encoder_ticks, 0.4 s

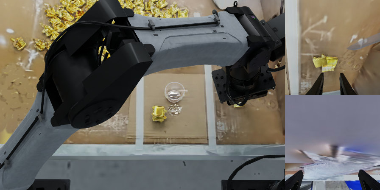R joints -97 93 82 -87 -55 -103, 105 -529 240, 83 -2 -56, -1 -100 4, 94. L joints -64 131 103 -49 3 -75, 210 -198 34, 5 -22 -97, 18 -96 23, 29. Camera -114 0 721, 43 1 -90, 1 -100 -1
939,3109,2978,1060,1418,878,94,1322,3543,3224,1490,2084,1189,29

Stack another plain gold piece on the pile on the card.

939,3109,2978,1060,1418,878,95,1322,3545,3203,1507,2083,1189,28
